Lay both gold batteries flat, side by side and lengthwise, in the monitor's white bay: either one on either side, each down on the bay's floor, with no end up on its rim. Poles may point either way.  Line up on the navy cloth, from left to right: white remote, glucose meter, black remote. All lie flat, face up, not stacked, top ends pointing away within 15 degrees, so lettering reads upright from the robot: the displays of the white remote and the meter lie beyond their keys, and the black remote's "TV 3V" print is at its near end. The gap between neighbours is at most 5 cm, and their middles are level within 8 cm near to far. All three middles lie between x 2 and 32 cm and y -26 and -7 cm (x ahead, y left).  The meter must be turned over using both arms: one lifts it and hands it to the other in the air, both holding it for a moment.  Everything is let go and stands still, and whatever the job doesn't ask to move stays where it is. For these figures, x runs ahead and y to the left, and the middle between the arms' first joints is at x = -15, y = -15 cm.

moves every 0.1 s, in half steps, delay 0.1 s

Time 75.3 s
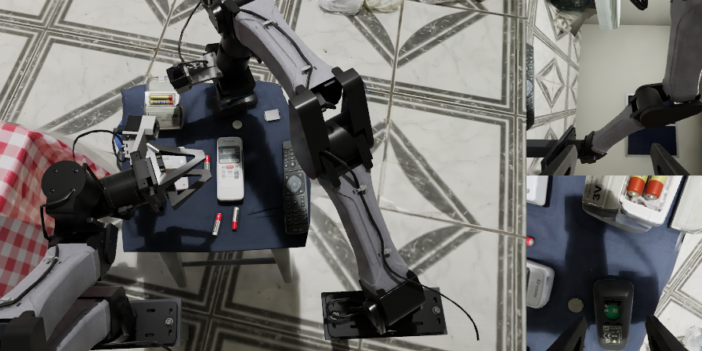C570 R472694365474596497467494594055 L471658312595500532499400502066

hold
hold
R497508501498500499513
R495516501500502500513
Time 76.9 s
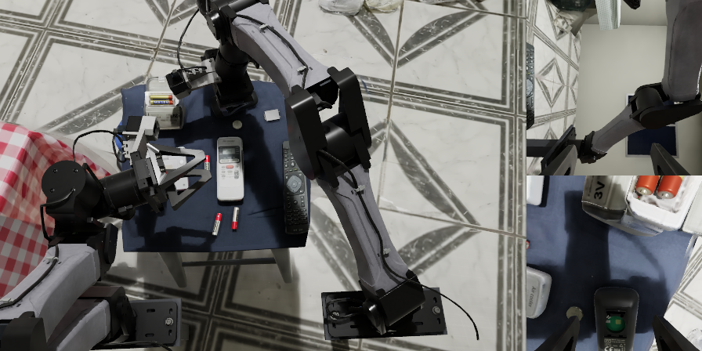C570 R472697364474597496467495594068 L471658312595500532500400502066

R498516508
R499514506
R498510503
R500504504
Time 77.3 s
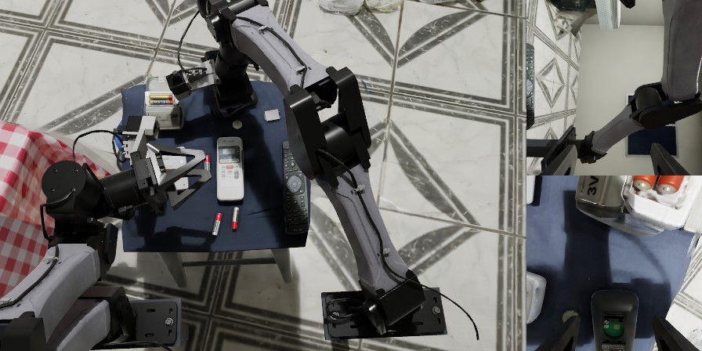C570 R471699364474596496468495595068 L471658312595500532500400502066

R500500504
hold
hold
hold
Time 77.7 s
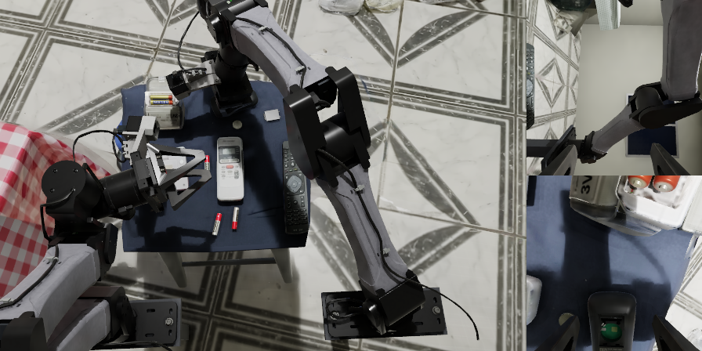C570 R471700365474596497468495595068 L471658312595500532500400502066

R500500500
R500502500
R500506500
R500508500
R501512498
R501512498
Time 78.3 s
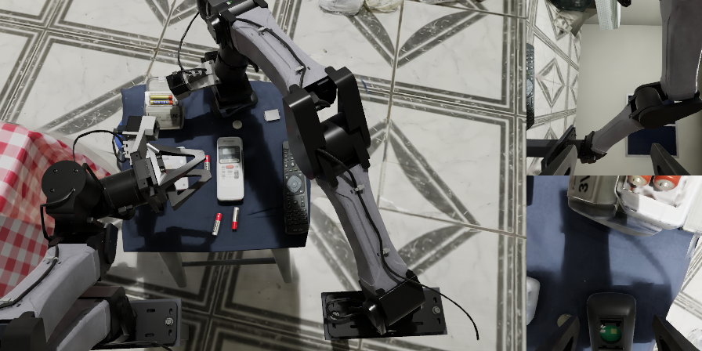C570 R471701365474596497468494595068 L471658312595500532500400502066

R501514498
R500512500
R502512501
R500514500
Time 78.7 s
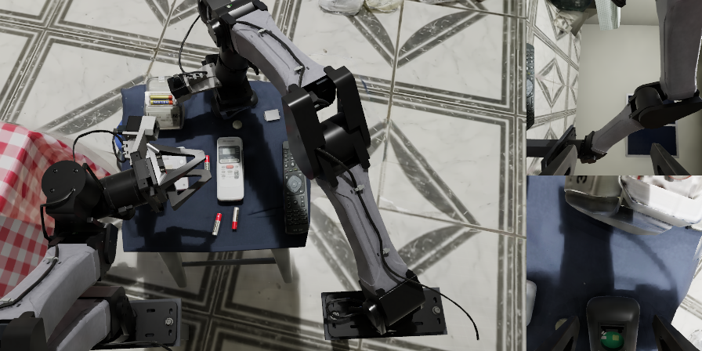C570 R471702365474596497468495595068 L471658312595500532500400502066

R500514500
R500514500
R501508503
R502506501
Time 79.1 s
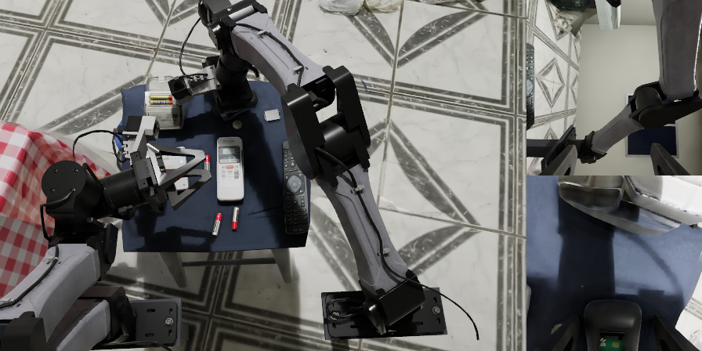C570 R471704365474596497468495595068 L471658312595500532500400502066

hold
hold
hold
R500502500500500500460
R500502500500500500460
